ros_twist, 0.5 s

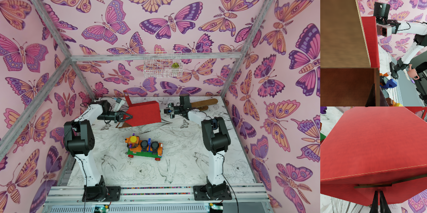R 454 -26 170, 16 95 -29, 77 6 64, 4. L 381 157 215, 3 -99 -16, -72 -13 68, 3. Camera -107 -27 906, 63 0 -77, -1 -100 -1

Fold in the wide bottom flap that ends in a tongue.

right_twist: {linear: {x: 0.002, y: 0.010, z: -0.001}, angular: {x: -0.02, y: 0.01, z: -0.05}}
right_gripper: {position: 0.005}
left_twist: {linear: {x: 0.000, y: 0.000, z: 0.000}, angular: {x: 0.00, y: 0.00, z: 0.00}}
left_gripper: {position: 0.000}
